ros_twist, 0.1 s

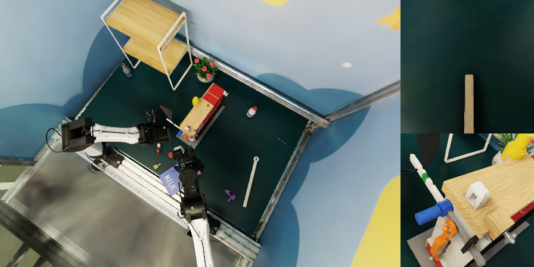R 238 -89 225, 70 57 -43, 71 -64 31, 19. L 274 175 17, 51 40 -76, 61 -79 -1, 13. Camera 183 -180 1007, 18 11 -98, 53 -84 1

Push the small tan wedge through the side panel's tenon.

right_twist: {linear: {x: 0.008, y: -0.001, z: 0.002}, angular: {x: 0.11, y: -0.35, z: 0.52}}
right_gripper: {position: 0.019}
left_twist: {linear: {x: -0.023, y: -0.019, z: 0.150}, angular: {x: 0.02, y: 0.04, z: -0.08}}
left_gripper: {position: 0.000}
